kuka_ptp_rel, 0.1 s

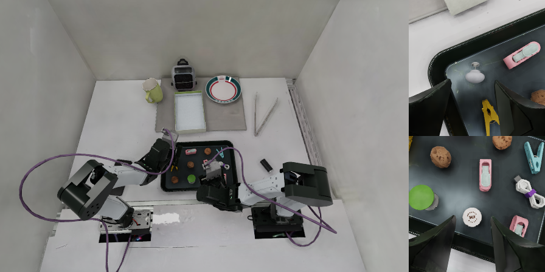R joints 82 86 29 4 51 43, 155 -37 49, 81 27 -52, 33 -94 3, 47. L joints -39 82 22 27 -12 -8, 291 126 45, 77 -31 -55, -39 -92 -2, 56. Camera -160 4 969, 50 -2 -87, -3 -100 1

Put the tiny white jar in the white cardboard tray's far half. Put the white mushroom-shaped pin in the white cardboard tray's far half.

R: PTP_REL {A1 -0.08, A2 0.62, A3 -0.71, A4 1.99, A5 -0.06, A6 -0.64}
R: GRIP(46.2)
L: PTP_REL {A1 0.03, A2 1.16, A3 -0.05, A4 1.35, A5 0.08, A6 -0.07}
L: GRIP(55.3)
